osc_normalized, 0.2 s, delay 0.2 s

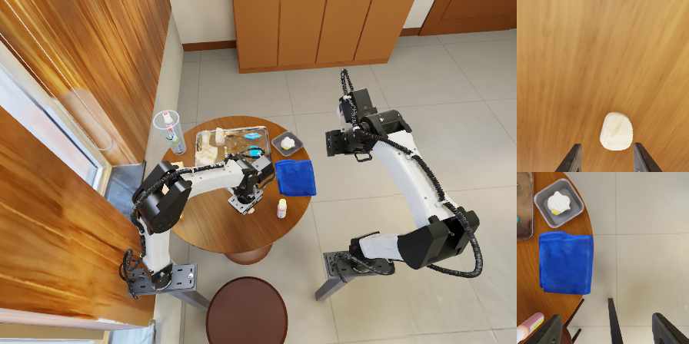R 284 -262 249, 47 0 -88, 0 -100 0, 69. L 209 33 30, -1 1 -100, 67 -74 -1, 39. Camera -193 2 900, 53 -2 -85, -7 -100 -3

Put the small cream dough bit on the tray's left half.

[0.000, 0.000, 0.000, 0.000, 0.000, 0.000, -0.48, -0.002, 0.001, 0.002, -0.004, 0.008, 0.008, 0.15]
